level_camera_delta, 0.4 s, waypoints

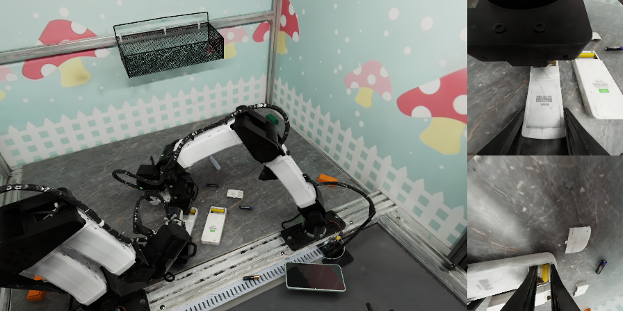R -159 734 638, 4 97 23, 15 -23 96, 17. L -166 746 537, 13 56 82, 99 2 -16, 52. Camera 759, -1 63 78, 100 1 0

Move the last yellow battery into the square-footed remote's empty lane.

R503506500499501499490 L500500500500500500460
